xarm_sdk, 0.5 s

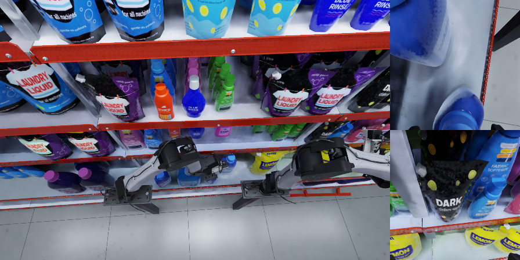R 101 -598 228, 81 -14 -57, -11 -99 8, 92. L 136 -103 -168, 10 -47 -88, -98 -19 -2, 56. Camera -164 21 941, 46 -3 -89, -5 -100 0
right.set_servo_cartesian([101.1, -598.2, 227.7, 172.3, -54.9, -0.3])
right.set_gripper_position(850)
left.set_servo_cartesian([135.6, -103.4, -167.9, -179.0, -28.6, -79.7])
left.set_gripper_position(520)

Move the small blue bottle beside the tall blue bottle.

right.set_servo_cartesian([101.2, -598.1, 227.9, 172.4, -55.0, -0.4])
left.set_servo_cartesian([130.6, -97.5, -184.4, -180.1, -26.4, -79.8])
left.set_gripper_position(0)
